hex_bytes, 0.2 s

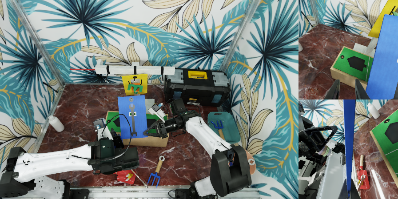R -1 659 331, -95 23 -21, 3 74 67, 4. L -158 619 315, -21 42 88, 94 -15 29, 28. Camera 896, 1 78 62, 100 -2 0

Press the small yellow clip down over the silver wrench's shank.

82284F77479D84371AFFF800800800800800800B38
